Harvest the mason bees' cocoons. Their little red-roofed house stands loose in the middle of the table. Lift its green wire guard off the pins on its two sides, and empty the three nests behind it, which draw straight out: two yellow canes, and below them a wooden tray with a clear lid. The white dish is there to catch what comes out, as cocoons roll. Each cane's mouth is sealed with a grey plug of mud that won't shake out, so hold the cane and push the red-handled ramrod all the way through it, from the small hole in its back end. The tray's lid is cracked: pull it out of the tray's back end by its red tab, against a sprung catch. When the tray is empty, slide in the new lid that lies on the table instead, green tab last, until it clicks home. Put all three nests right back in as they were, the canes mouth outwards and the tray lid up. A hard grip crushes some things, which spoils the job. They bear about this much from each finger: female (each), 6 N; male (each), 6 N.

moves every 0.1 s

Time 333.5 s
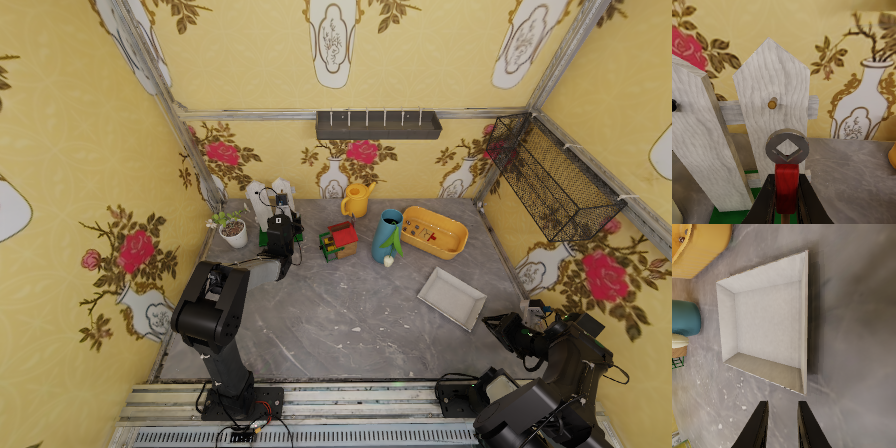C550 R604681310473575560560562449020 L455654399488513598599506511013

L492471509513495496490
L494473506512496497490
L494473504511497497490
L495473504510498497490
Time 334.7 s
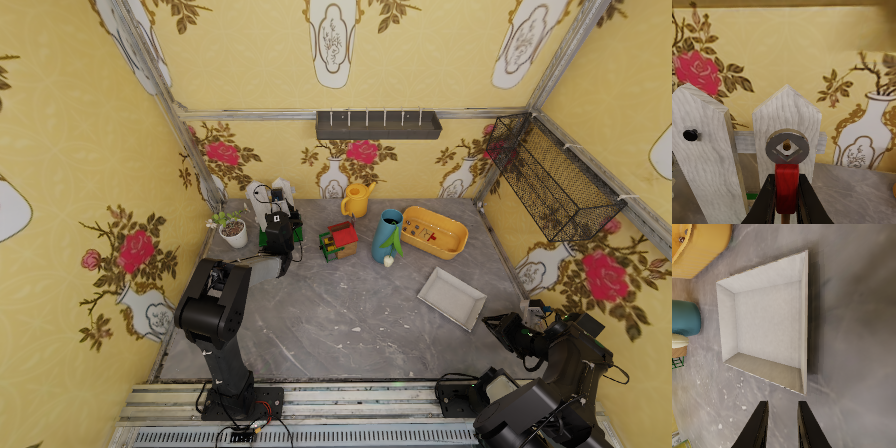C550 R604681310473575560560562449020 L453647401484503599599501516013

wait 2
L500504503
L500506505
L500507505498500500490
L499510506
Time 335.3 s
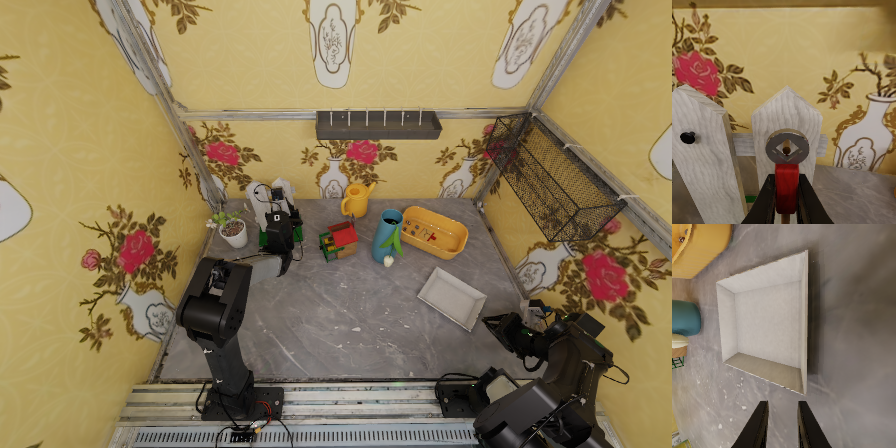C550 R604681310473575560560562449020 L453647402484502599599501516013

L499511506
L499512506
L499513505
L500511505
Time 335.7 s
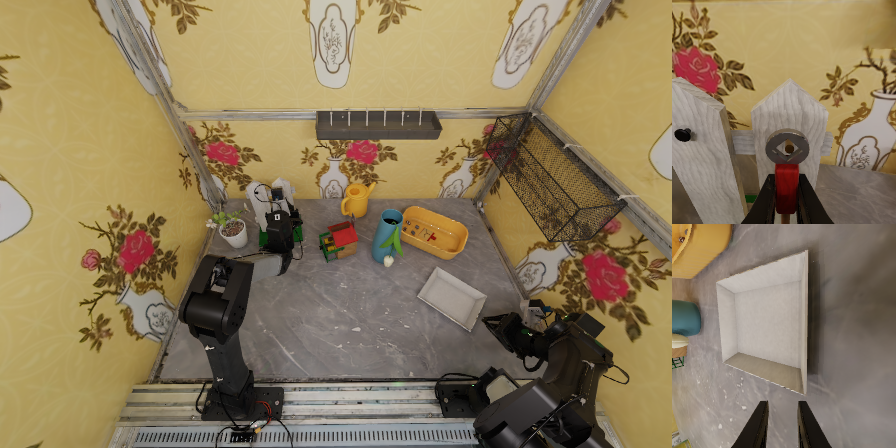C550 R604681310473575560560562449020 L453649404483503599599501517013

L501508503
L501506502
L501505501
L502504501
L502505501
L502505501
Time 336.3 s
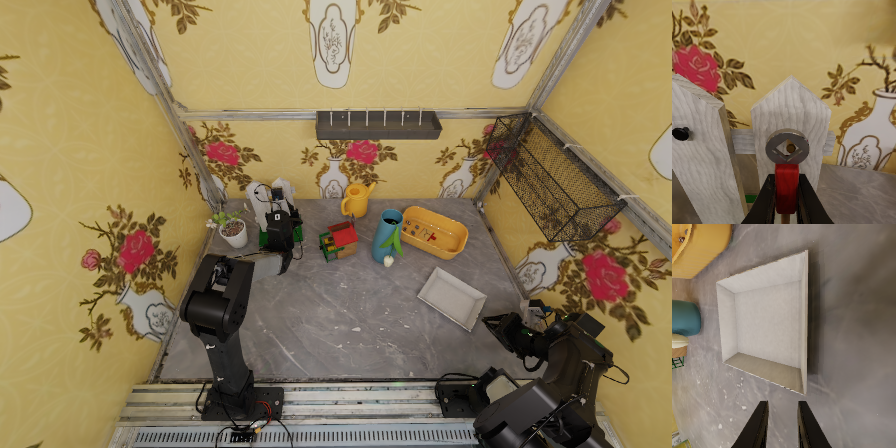C550 R604681310473575560560562449020 L452650404483504598599501517013

L502504501
L501503501
L501502501
hold
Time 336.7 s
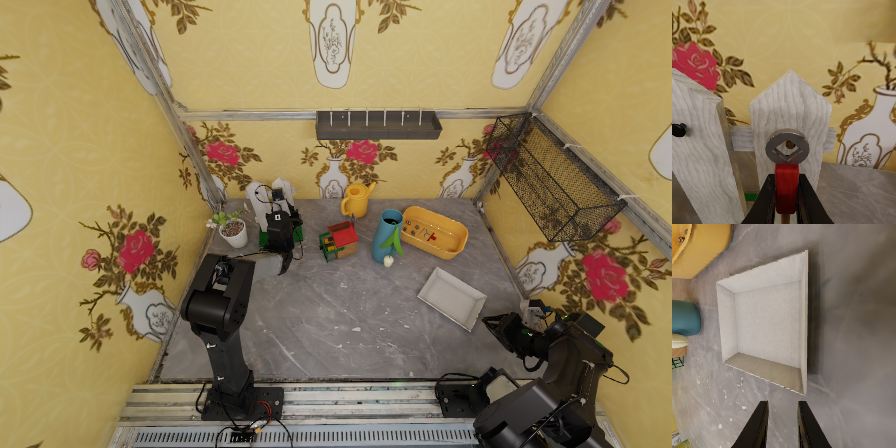C550 R604681310473575560560562449020 L452651404483504598599501517013

hold
hold
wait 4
L500501502
L501502505
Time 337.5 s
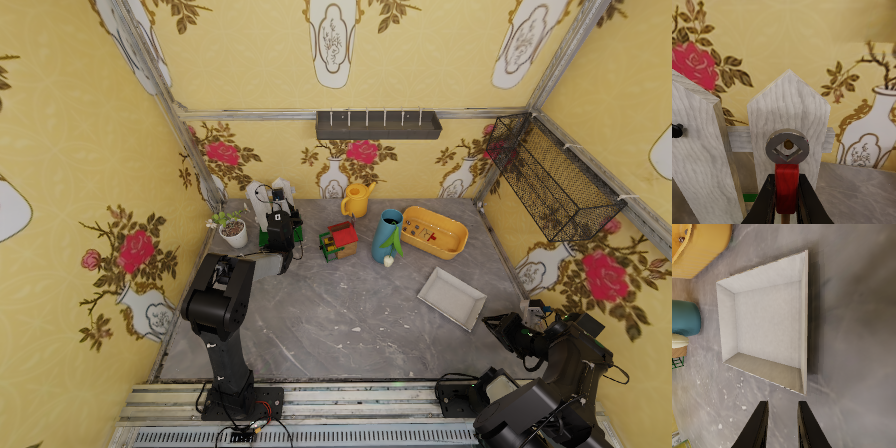C550 R604681310473575560560562449020 L453651405484504599599501516013

L500503508
L499504509
L499504506
L498503505
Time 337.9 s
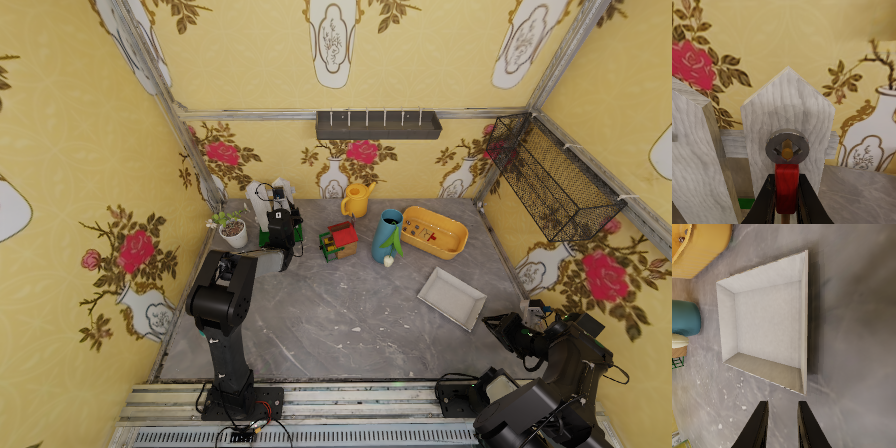C550 R604681310473575560560562449020 L452652407484504599599501516013

L499503505
L499502506
L499504504
L499506502
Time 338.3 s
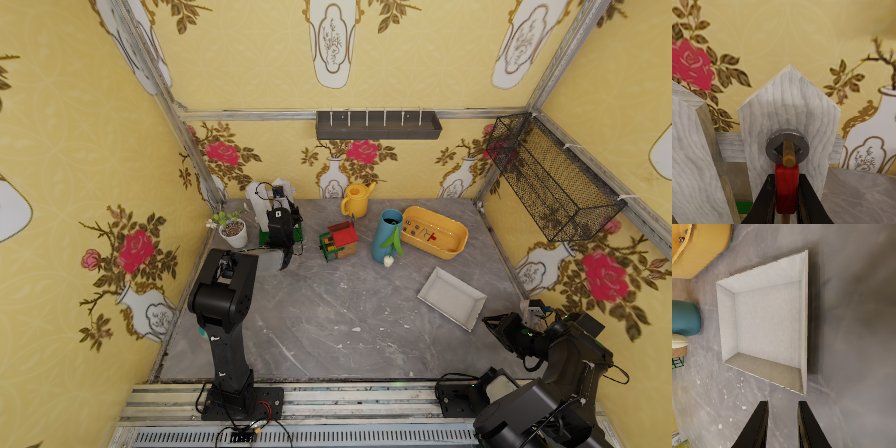C550 R604681310473575560560562449020 L452653409484504599599501516013

L500506501
L501503500
hold
hold
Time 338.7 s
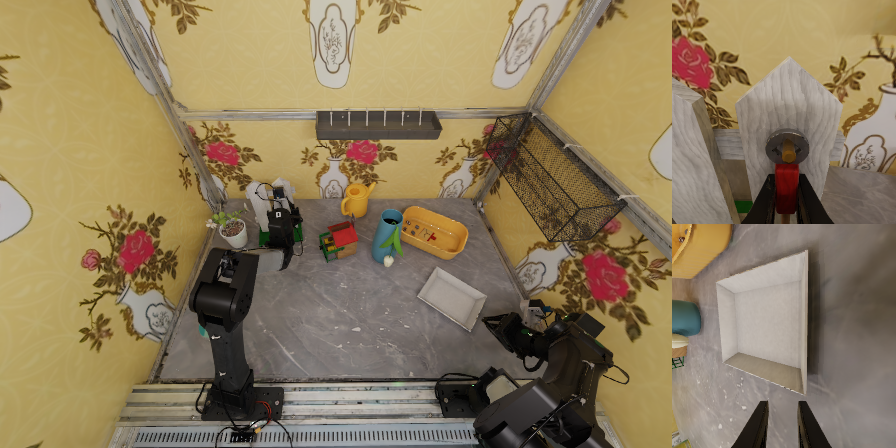C550 R604681310473575560560562449020 L452653409484504599599501516013

hold
L500501500500500500516
L500501500500499500516
L500501500500499500514
hold
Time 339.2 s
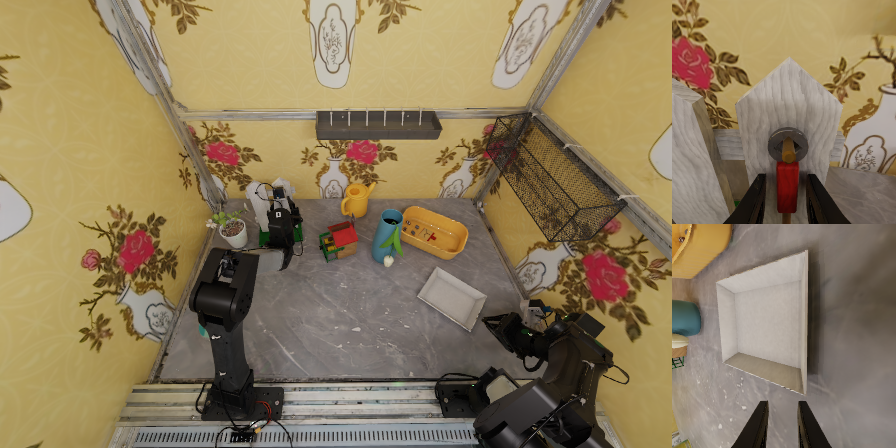C550 R604681310473575560560562449020 L452653409484504599599501516028

hold
hold
L503501490
L504501480499501500500
L505501466
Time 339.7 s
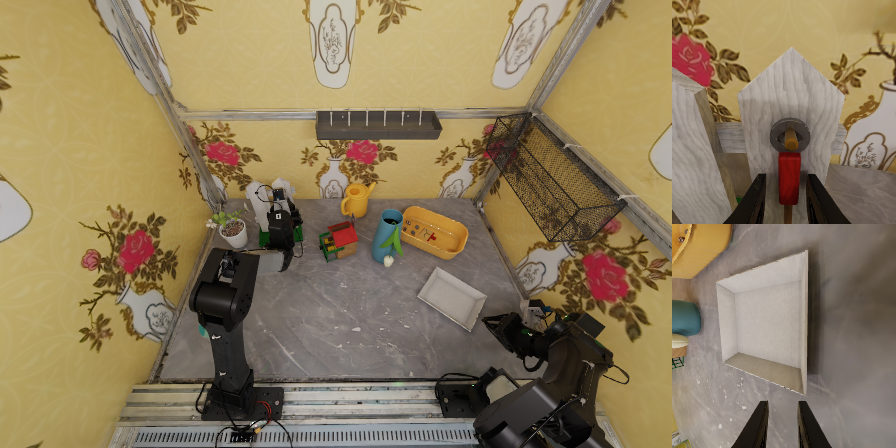C550 R604681310473575560560562449020 L452656407484506599599502516028

L507497455
L512485458500508501500
L514480466500514502500
L518484476497519503500
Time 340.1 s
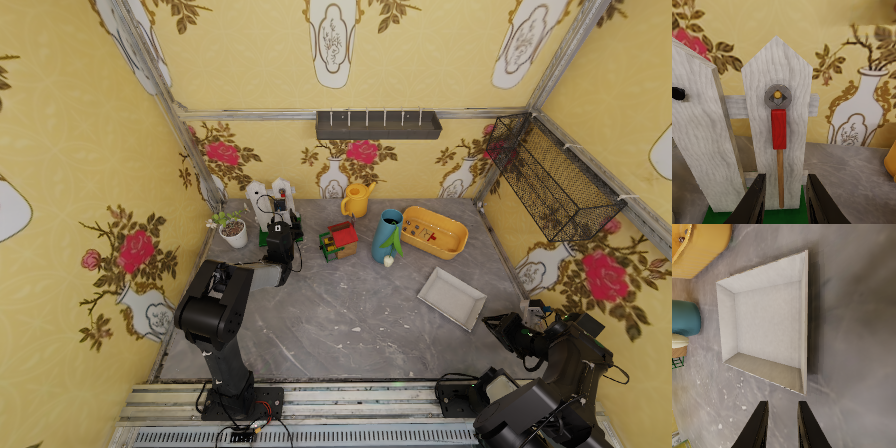C550 R604681310473575560560562449020 L455656397489508599599502511028

L523494482493522506500
L526504486489524508500
L527510487487526509500
L528510487487526509500
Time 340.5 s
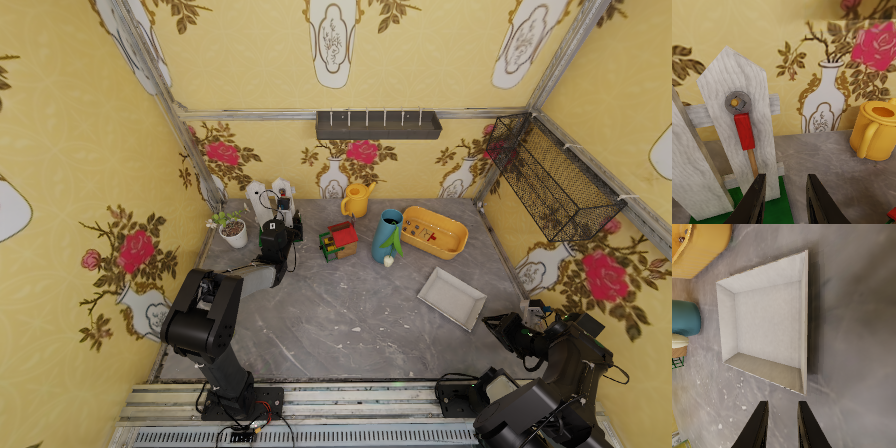C550 R604681310473575560560562449020 L463654394512515598599506487028

L529506488488527508500
L530498489490527508500
L530494489491527507500
L529493487491527507500
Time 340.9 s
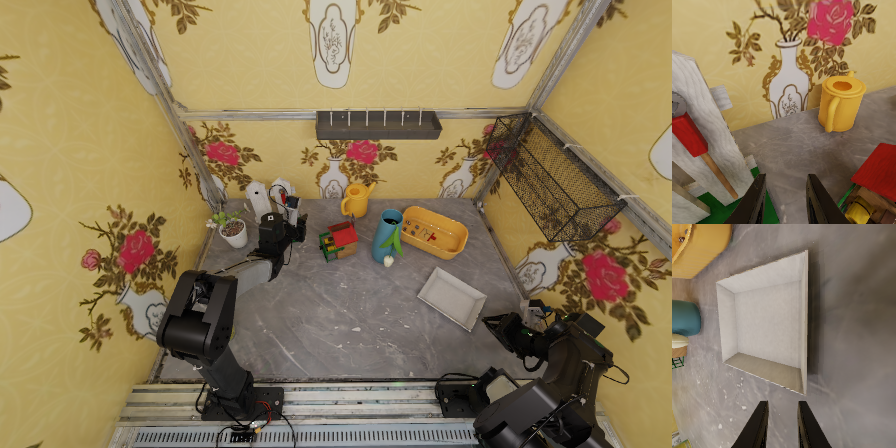C550 R604681310473575560560562449020 L471656393533526591593509463028

L529494485491527507500
L529496483490527508500
L528497482490527508500
L527500481489527508500
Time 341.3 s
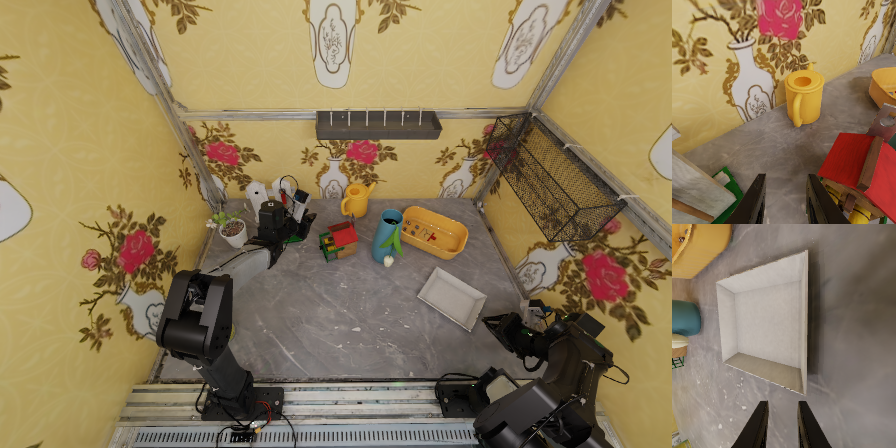C550 R604681310473575560560562449020 L479653391552534578581511442028

L526504480488527507500
L527511479487527508500
L527517477485528508500
L527519476485528508500
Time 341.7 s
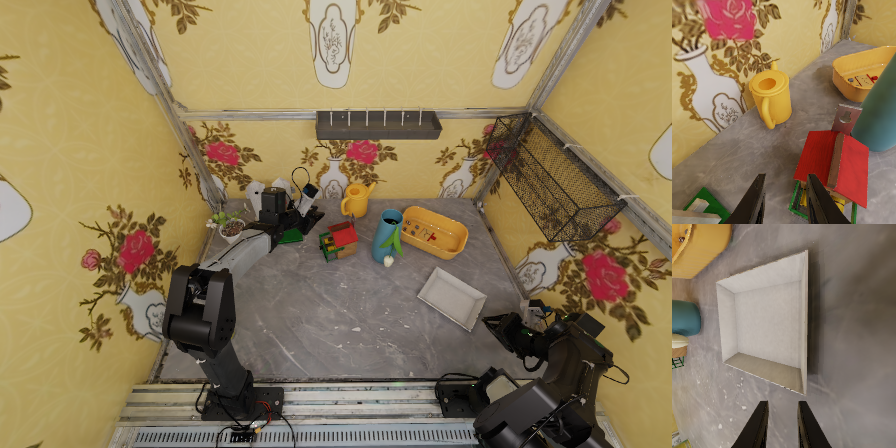C550 R604681310473575560560562449020 L485651390564542564566511426028

L528518475485528508500
L528520476486527507500
L526522477486524506500
L524524476487522505500
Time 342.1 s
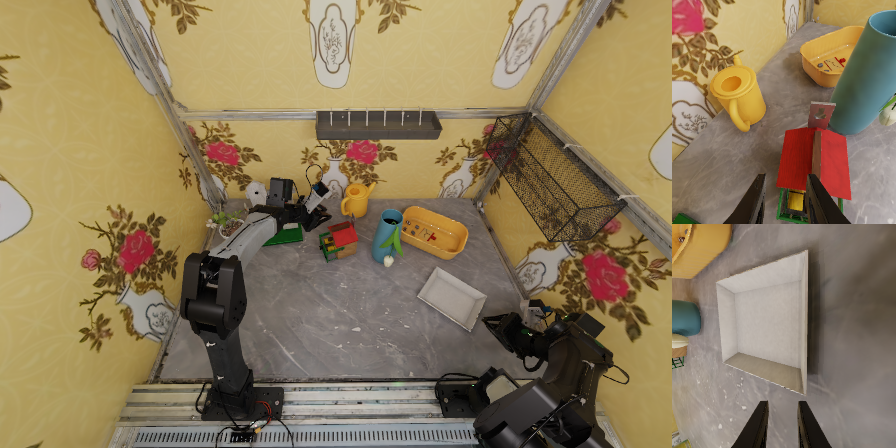C550 R604681310473575560560562449020 L493654389574552543546508412028

L517520477489516503500
L512516480492511501500
L509512483494507500500
L510509488496506500500
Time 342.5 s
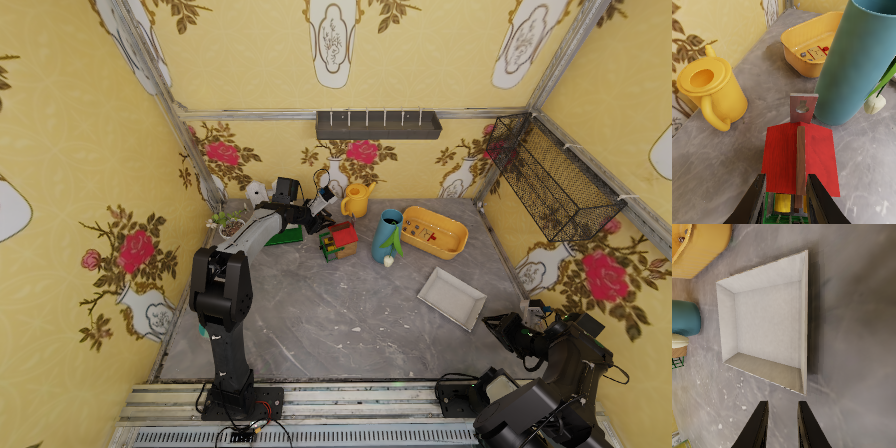C550 R604681310473575560560562449020 L495658387575556534539504408028

L511511489496505499500
L511512491496505499500
L510511492496504499500
L509509493497504499500
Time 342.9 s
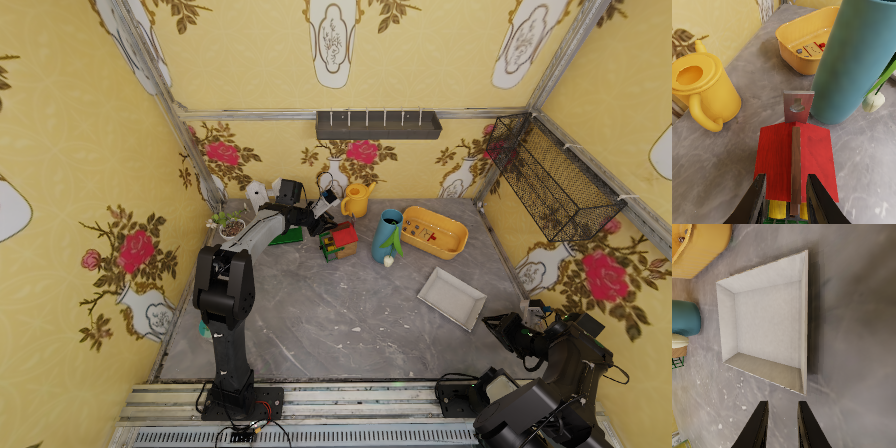C550 R604681310473575560560562449020 L497661387576557532537503407028

L508506493497503499500
L506503493498503499500
L505501493498503499500
L504501493498503499500
L504501493498503499500
L504501493498503499500
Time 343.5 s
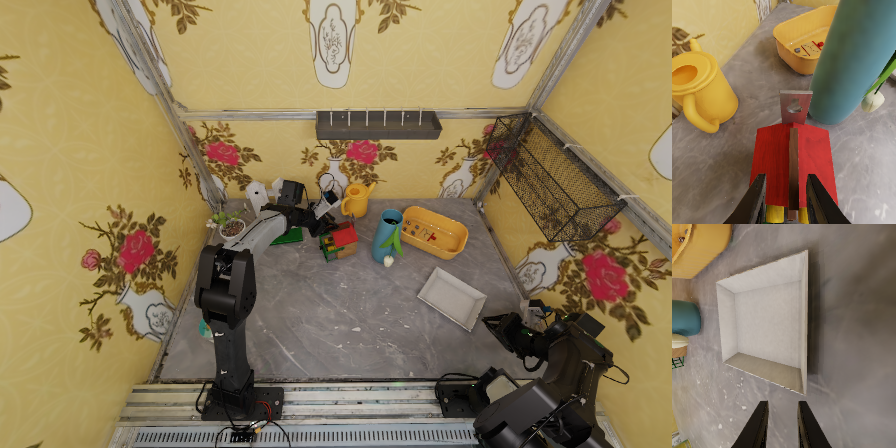C550 R604681310473575560560562449020 L498662386576557531537502407028

L504502494498502499500
L502502495
L500502496
L499502497
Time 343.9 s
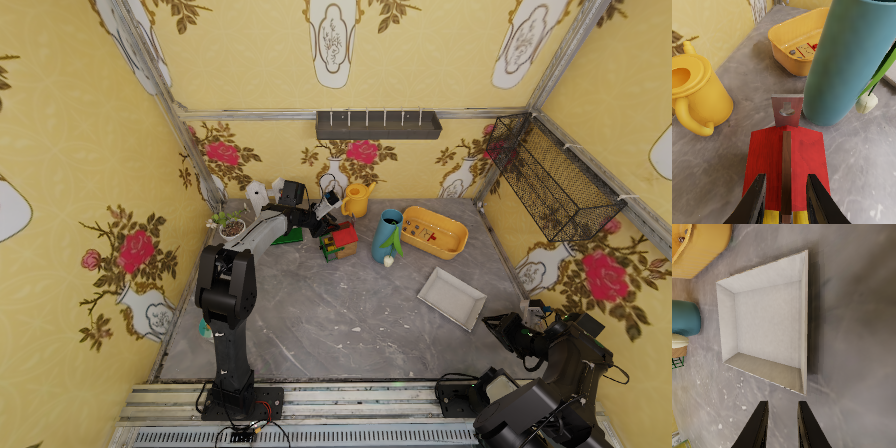C550 R604681310473575560560562449020 L499661385577557529535501406028

L499502498
L499502499
L499502499
L499502499
L499502499
L499502499
hold
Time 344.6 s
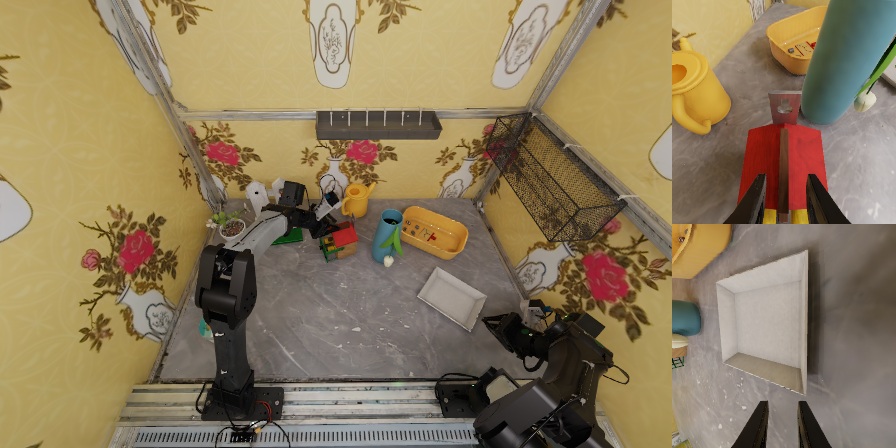C550 R604681310473575560560562449020 L499662385577557529535500406028

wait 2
L500498501
L499498501
L500498501
L500498501
L500498501
L499498501
L503500503
L506502505501501499500
L508504507
L510507508
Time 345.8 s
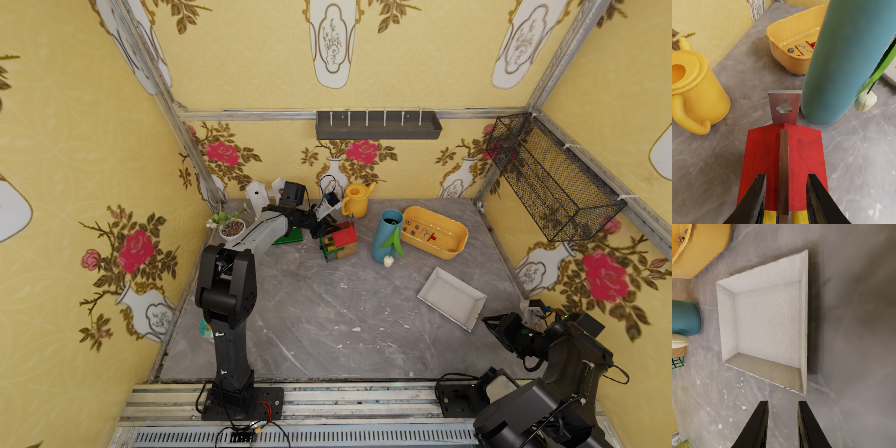C550 R604681310473575560560562449020 L500663385577557528535500406028

L511509508
L511508508
L509505509
L509505509
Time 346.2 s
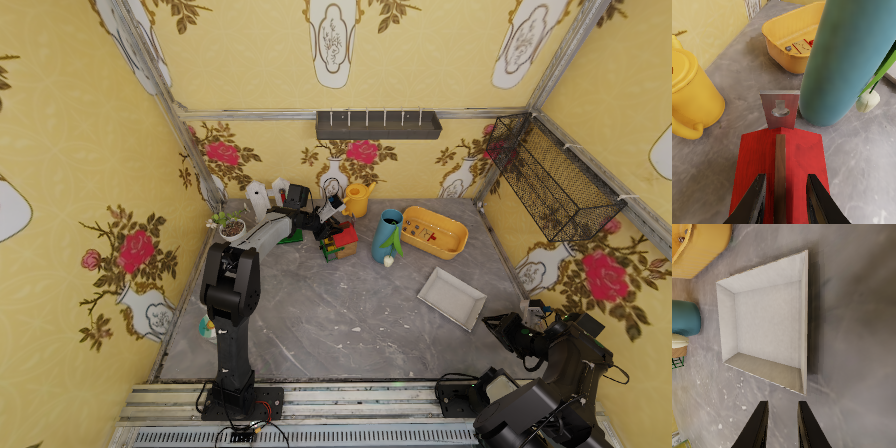C550 R604681310473575560560562449020 L502666385578557527533500406028

L508506508
L509507508
L507506507
L505505507
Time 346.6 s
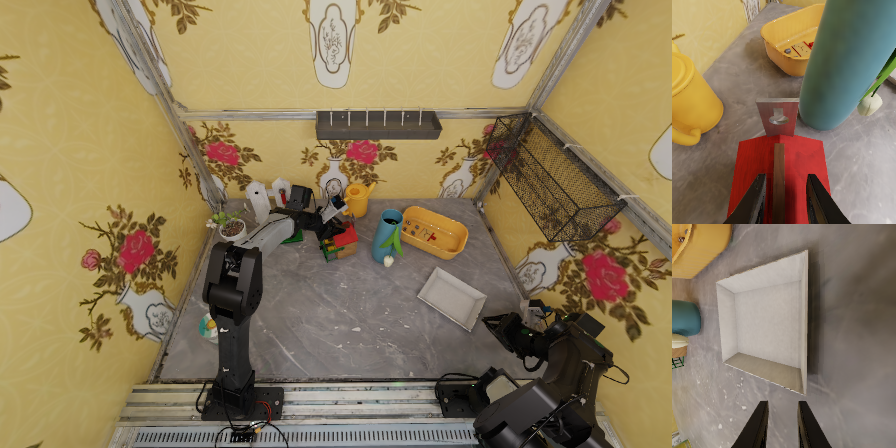C550 R604681310473575560560562449020 L504666386578556527533500405028

L502505506
L501505506
L501505506
L501505506
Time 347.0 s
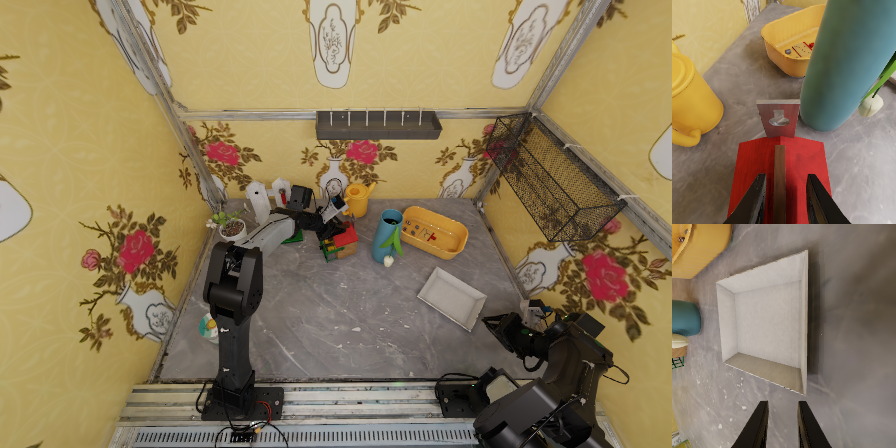C550 R604681310473575560560562449020 L504667386578556527533500406028

L501504505
L501501504
L501497503
L501495503
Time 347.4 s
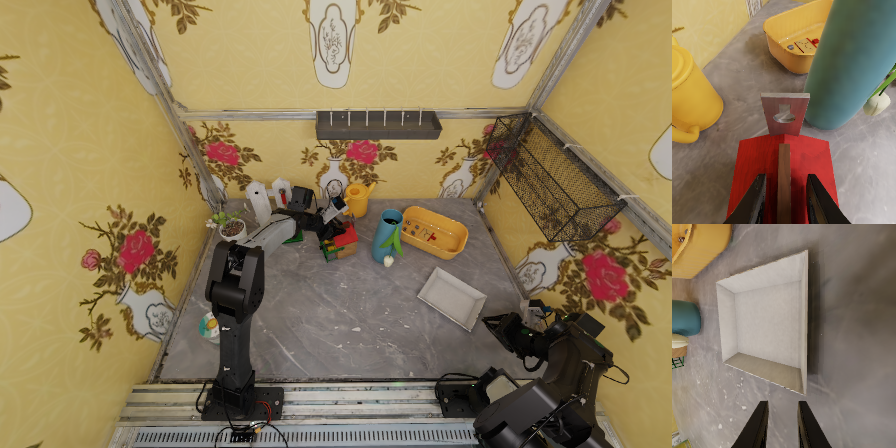C550 R604681310473575560560562449020 L504668387578557528534500406028

L500496502
L500499500
hold
hold
hold
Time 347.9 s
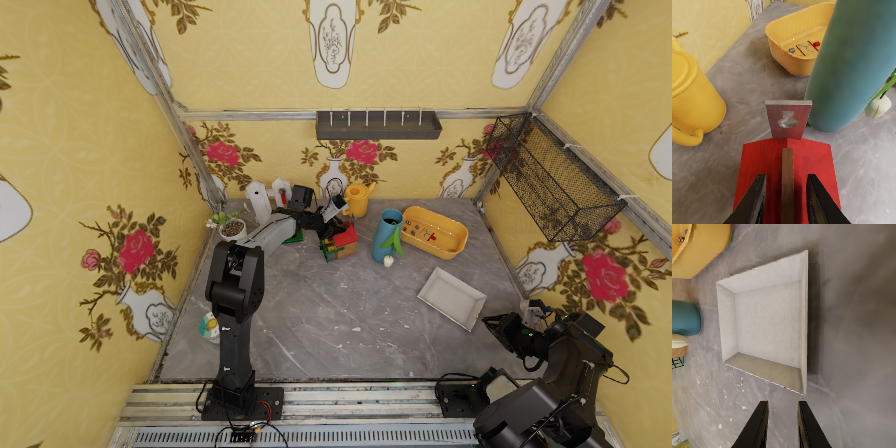C550 R604681310473575560560562449020 L505667387578556529534501406028

L500501499500500499473
L500501499500500499473
L500501499500500500489
L500501499500500500494
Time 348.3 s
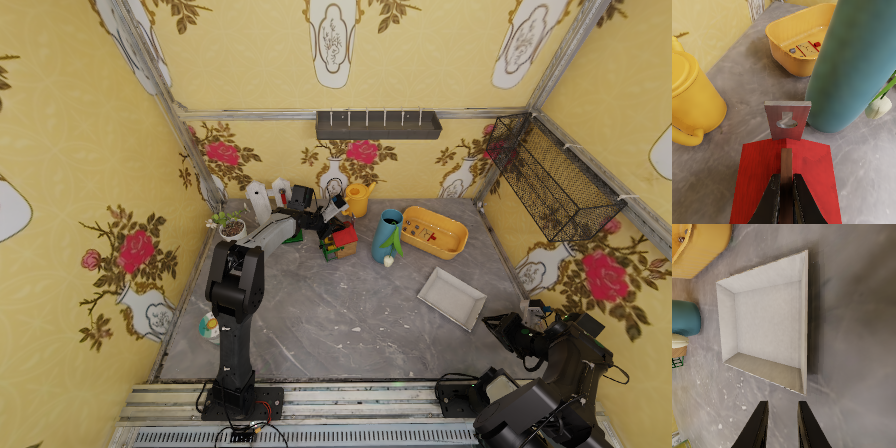C550 R604681310473575560560562449020 L505667388578556529534500406008

L500501499500500500494
L500501498500500500494
L500493499
L500484498
L500476499
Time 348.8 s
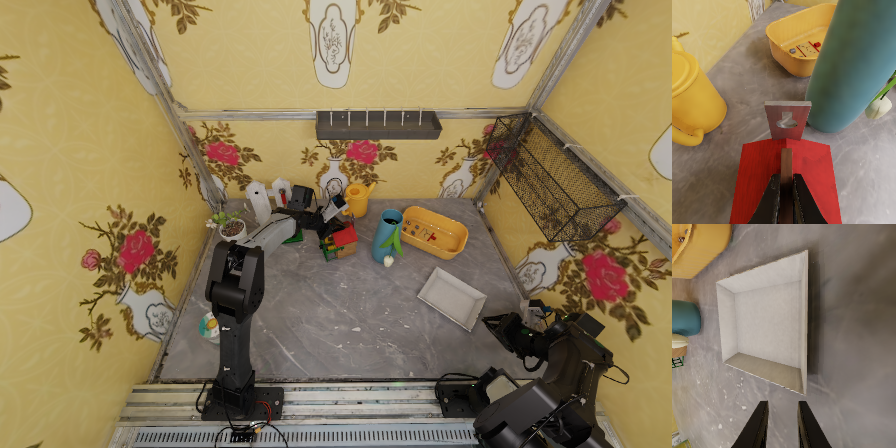C550 R604681310473575560560562449020 L505667388578556529535500406008

L500467499
L493460499500495499494
L487453500502490498494
L476451500504483496493
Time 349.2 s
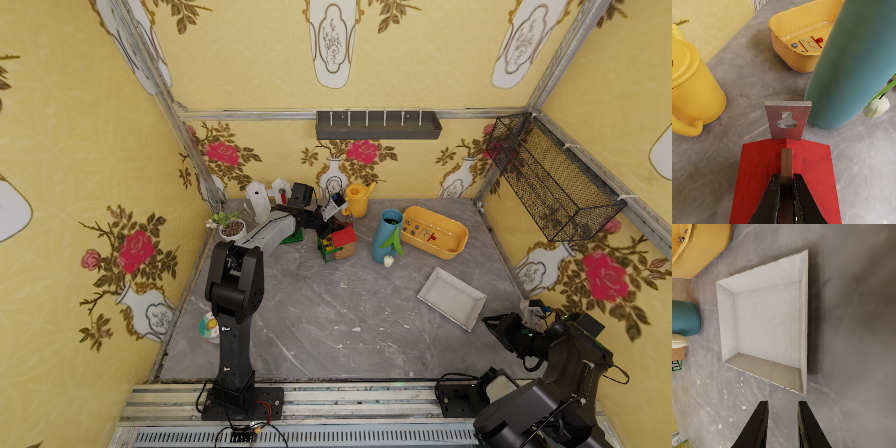C550 R604681310473575560560562449020 L503667387575560529539496408008

L466451496505478496493
L457451497506475495493
L451450504509473495493
L465451511511480495493
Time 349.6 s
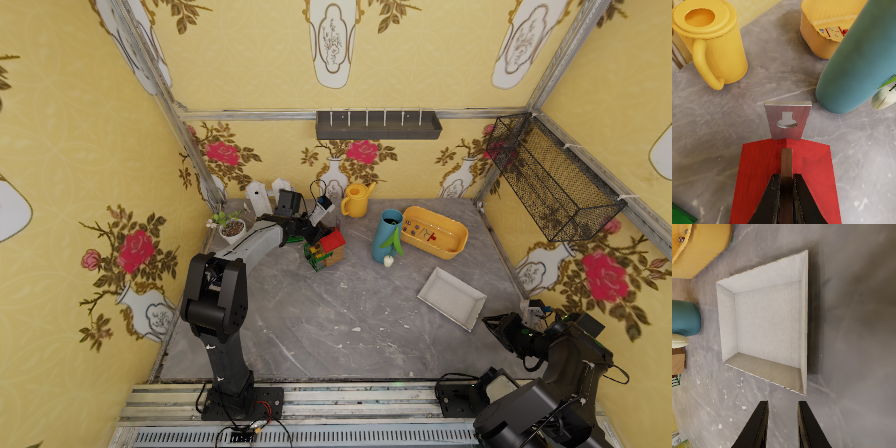C550 R604681310473575560560562449020 L491666382565564541559491420008

L466450512513480495493
L464451510514480495493
L470453507513483495493
L464450508514481495494
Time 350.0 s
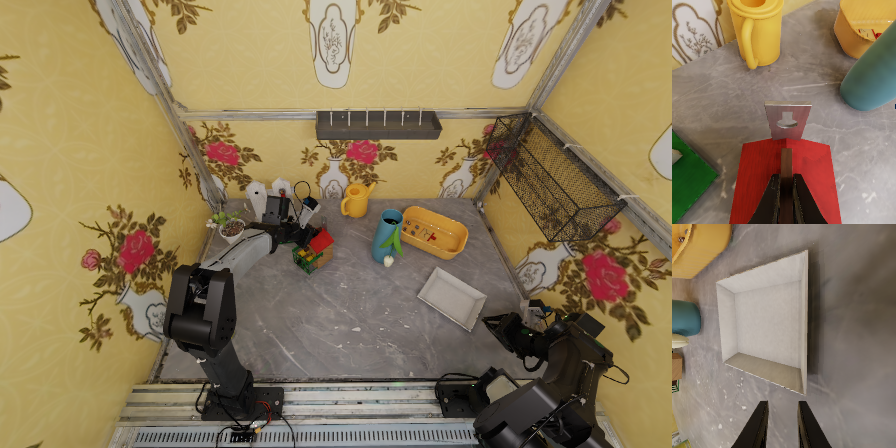C550 R604681310473575560560562449020 L481665381556565552573491432008

L460449511515480496493
L466451510514483496493
L462450511514481496493
L460449512515480496493
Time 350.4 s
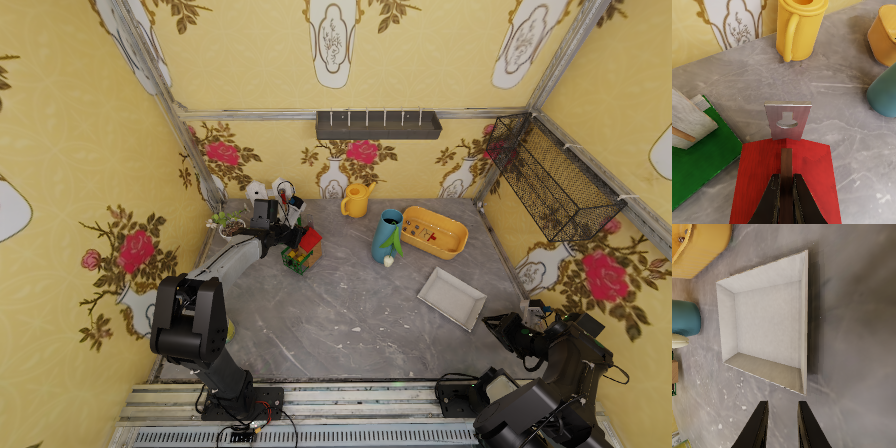C550 R604681310473575560560562449020 L470664381546565561584491446008

L467451510514483497493
L462451511514481497494
L458450512515479498493
L466452510514483498493
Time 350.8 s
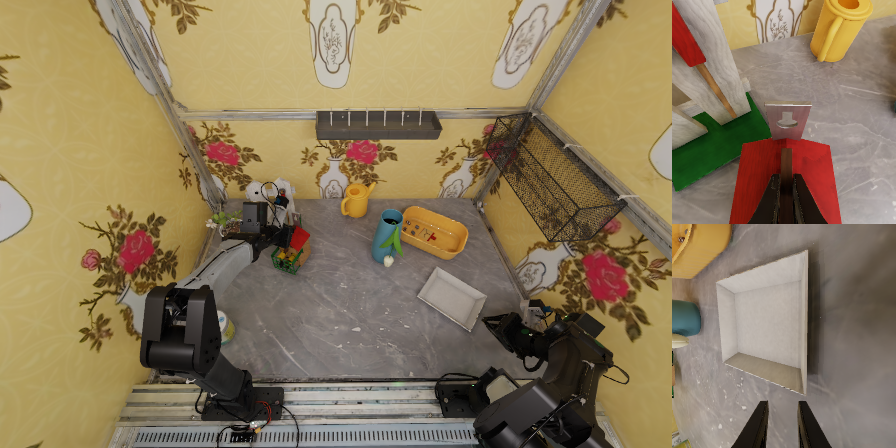C550 R604681310473575560560562449020 L459663380534566568592492462008

L462451512514480498493
L460450514515478498493
L455451515514475498493
L454450516514475499493
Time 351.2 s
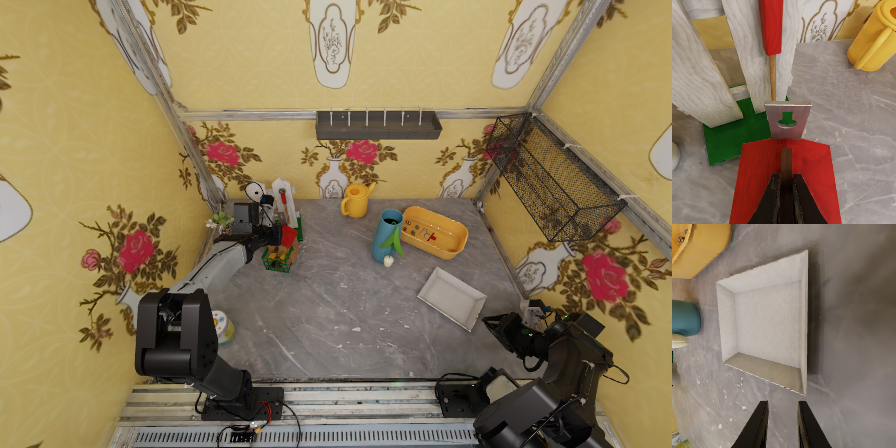C550 R604681310473575560560562449020 L449662382519566572598492481008

L463451516515479500493
L469450518515481500493
L474449520515483500493
L475448521515484500493
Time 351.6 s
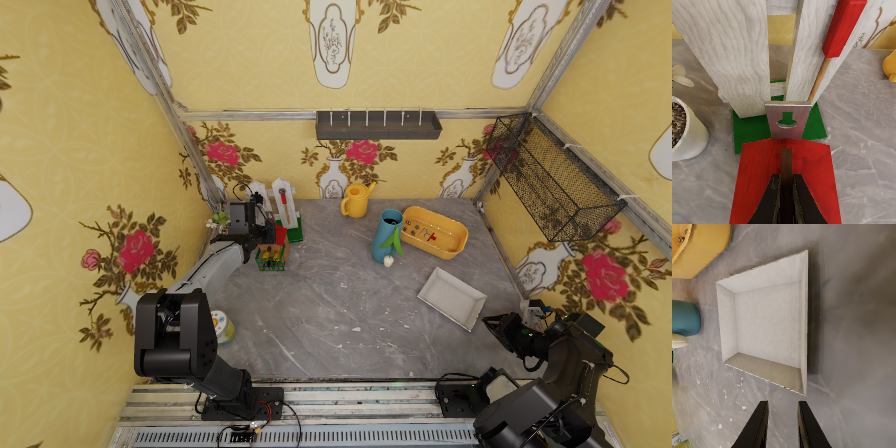C550 R604681310473575560560562449020 L442662383507567574600493497008

L477448523515486500493
L481451521515489500493
L484456521514491500493
L486459521513492501493
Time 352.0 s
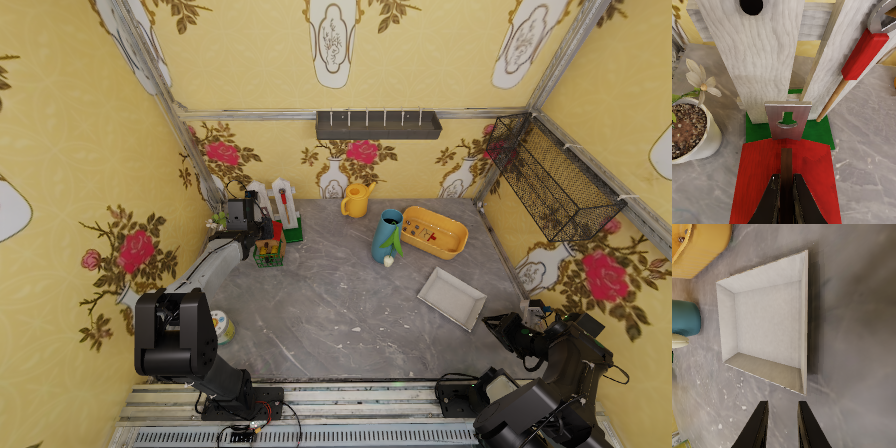C550 R604681310473575560560562449020 L438660385501566575600493505008

L487459523513492501493
L487456525513491501493
L487455524513491501493
L489455521513492501493
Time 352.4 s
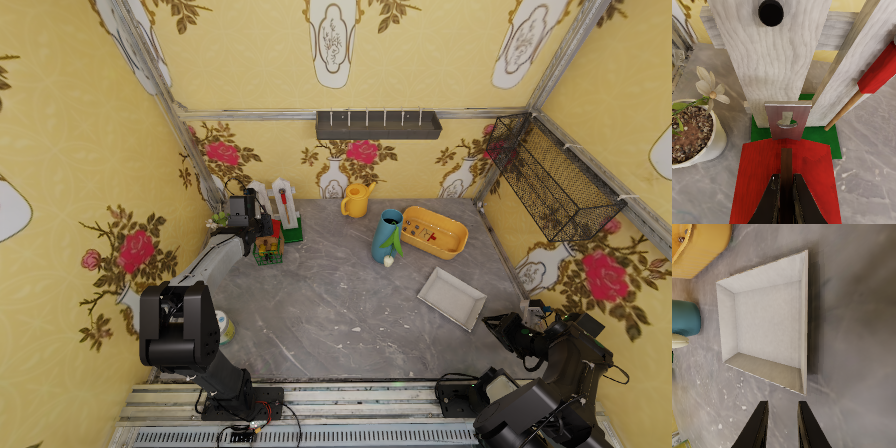C550 R604681310473575560560562449020 L436660388497566575599493510008

L491457518513494501493
L493459515513496501493
L493459515513497501493
L494459515513497501493
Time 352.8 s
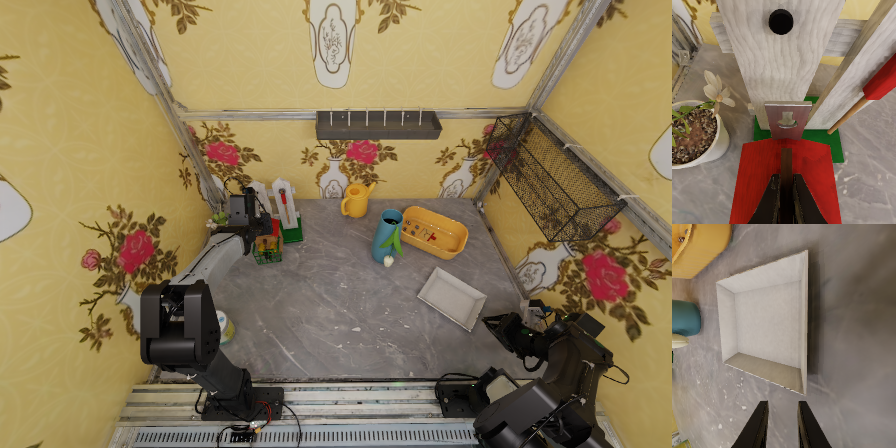C550 R604681310473575560560562449020 L436660388495566575599493512008

L494459515513497501493
L495461514512497501493
L496469510510498500493
L498479506507499500493
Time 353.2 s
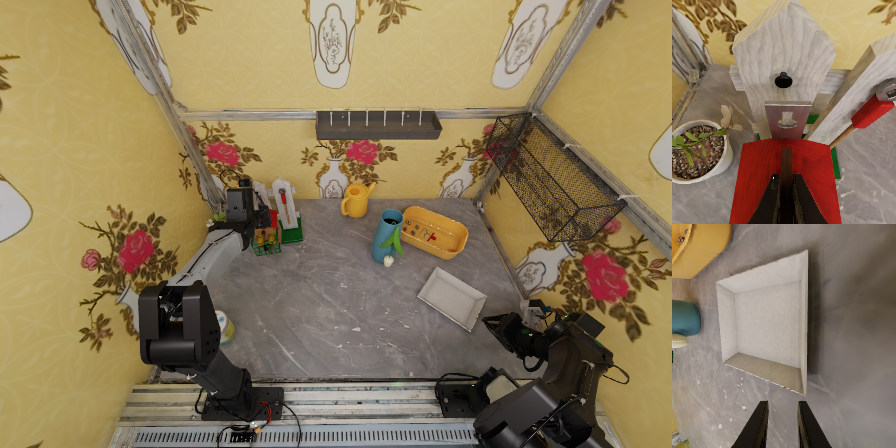C550 R604681310473575560560562449020 L435652392493560580599493514008

L499488502504500500493
L499492500
L499492500
L499492500
L499492500
L499492502502499500493
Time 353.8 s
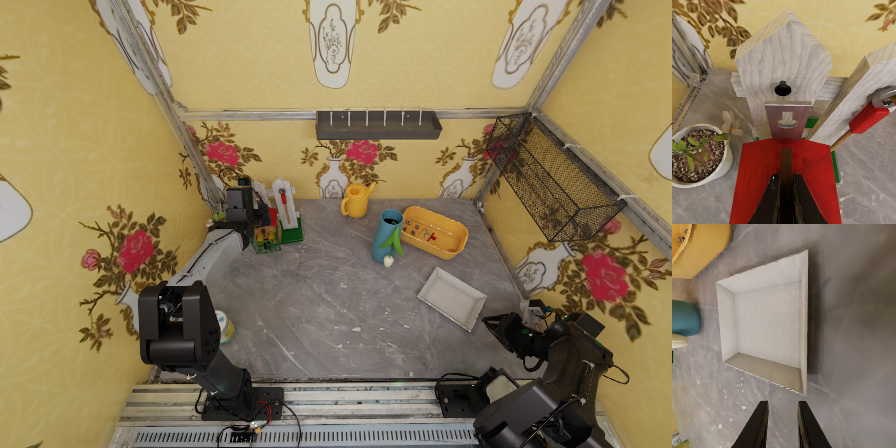C550 R604681310473575560560562449020 L435651392493559581599493514008

L498492505502498500493
L497493507501497500494
L497496508500497501494
L497503507498498500493
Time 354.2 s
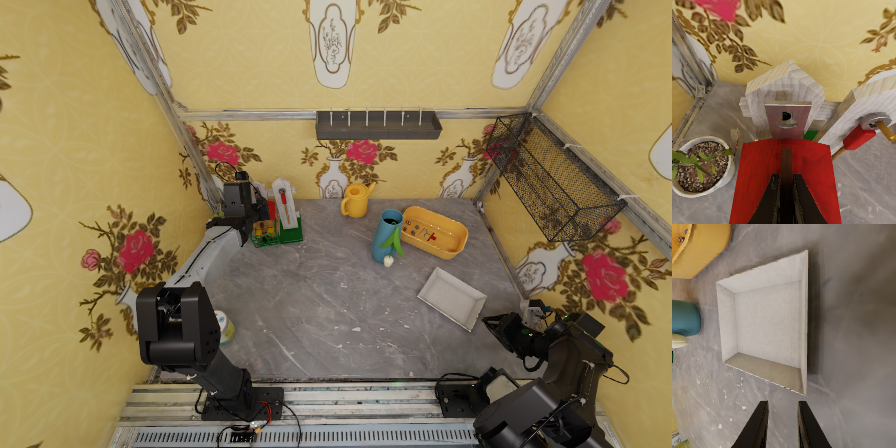C550 R604681310473575560560562449020 L434646394491555583599493515008

L498511506496498500493
L499519503494499500493
L499523502493499500493
L500526501492499500493
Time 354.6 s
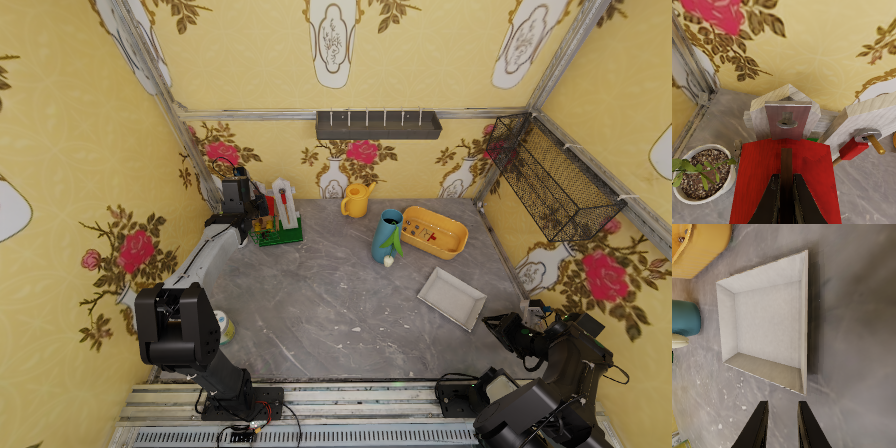C550 R604681310473575560560562449020 L434642395490552585598492516008

L500527501492500500493
L500526501492500500493
L500526501492500500493
L501524500493500500493
L500517499495500500493
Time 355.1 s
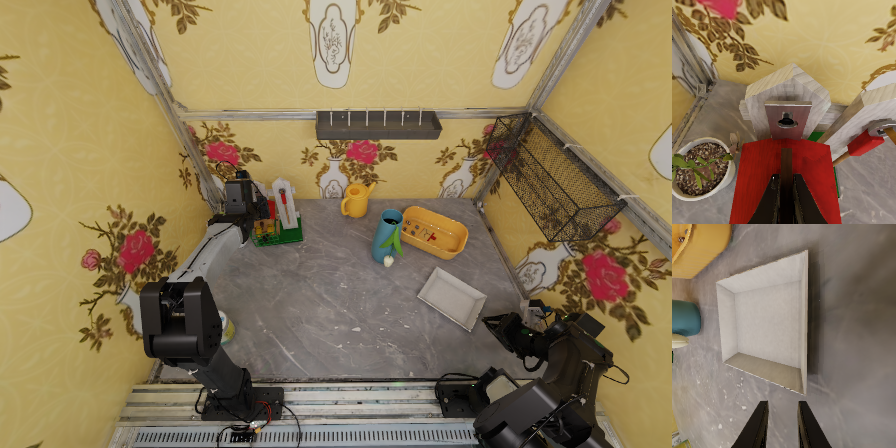C550 R604681310473575560560562449020 L433648396490557582598493516008

L500507498
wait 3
L500501500
L500501501
L500501502
L500501502
L500501504
L500501505
L500501506
L500500507
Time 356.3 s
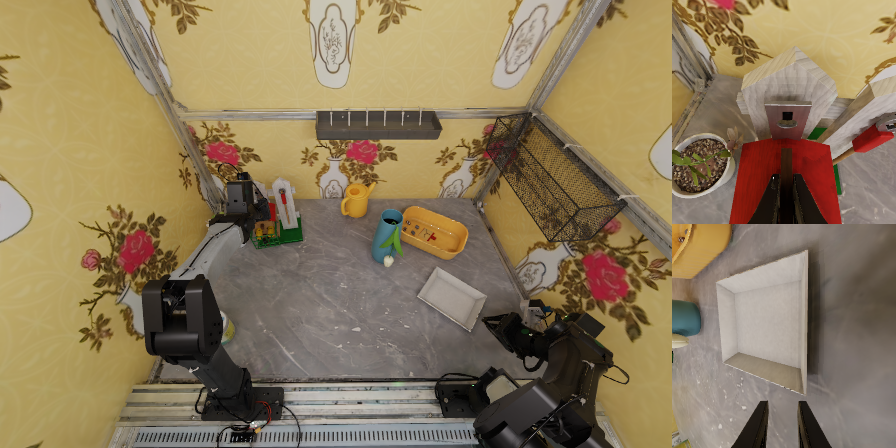C550 R604681310473575560560562449020 L433649396490558581598494517008

L500498506
L500496506
L500495505
L500494505
L500494505
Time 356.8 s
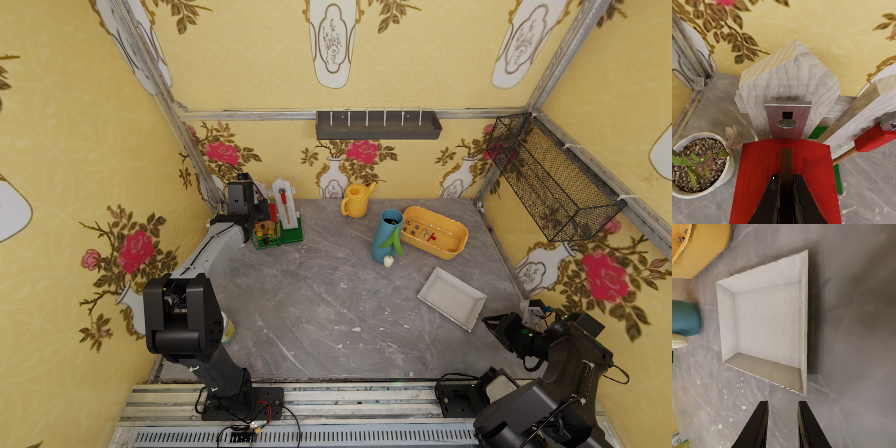C550 R604681310473575560560562449020 L433650396490559580598494517008

L500494505
L500495505
L500500500500500500493
hold
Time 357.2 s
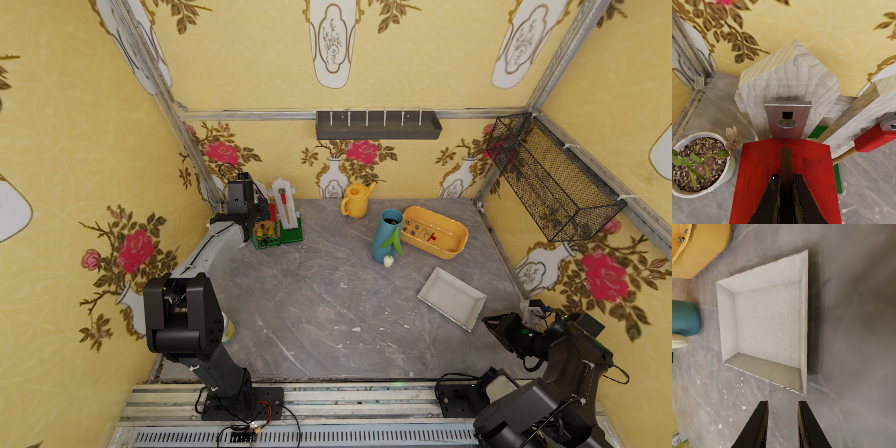C550 R604681310473575560560562449020 L433650396490560580598494517008

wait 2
L500499500
L500498501
L500496501
L500495502501500500493
L500495502
L500494502
